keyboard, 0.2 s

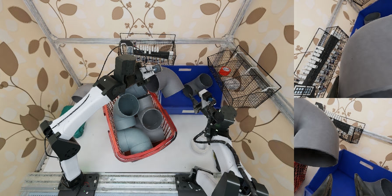R 242 476 413, -46 -10 88, 85 -32 41, 37. L 9 380 489, 57 29 77, 36 76 -55, 9. Camera 799, 0 78 63, 100 1 0

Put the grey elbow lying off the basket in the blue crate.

R> x1 L> x9
